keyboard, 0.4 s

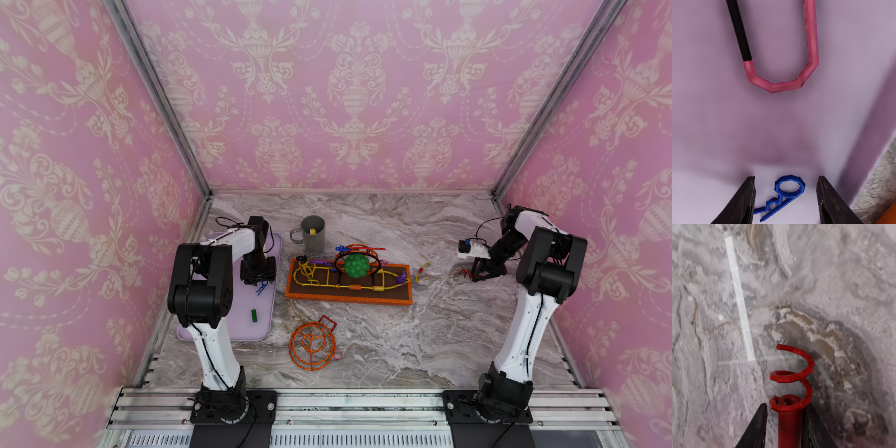R 443 863 482, -40 90 -19, 20 29 94, 28. L -233 864 462, -1 100 1, 99 1 15, 44. Camera 882, 0 78 63, 100 0 0

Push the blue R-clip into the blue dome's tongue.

R> s1 x1 L> f1 s2 x1
